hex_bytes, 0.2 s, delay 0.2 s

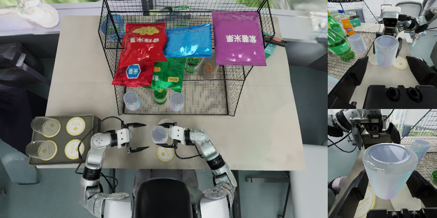R -26 764 96, -96 26 7, 7 1 100, 69. L -81 725 86, 94 31 15, 16 -1 -99, 81. Camera 843, -1 96 26, 100 1 0

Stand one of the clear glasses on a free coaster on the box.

8008008008008008004CA81C8018F2800800800000
